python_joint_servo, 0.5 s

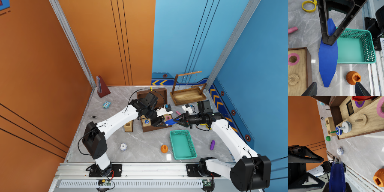R joints 6 68 53 -45 -56 37, 240 -138 205, 18 86 -48, -15 -46 -87, 19. L joints -45 97 87 -47 35 28, 228 -60 212, -10 -72 -68, -98 -4 18, 51. Camera -127 59 879, 65 1 -76, 0 -100 -1
right.servo_j([0.106, 1.189, 0.932, -0.787, -0.985, 0.638])
right.gripper.move(0.019)
left.servo_j([-0.793, 1.691, 1.520, -0.824, 0.619, 0.491])
left.gripper.move(0.051)

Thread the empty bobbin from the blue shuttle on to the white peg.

right.servo_j([0.096, 1.177, 0.919, -0.828, -1.032, 0.626])
right.gripper.move(0.000)
left.servo_j([-0.802, 1.704, 1.507, -0.843, 0.617, 0.507])
left.gripper.move(0.052)
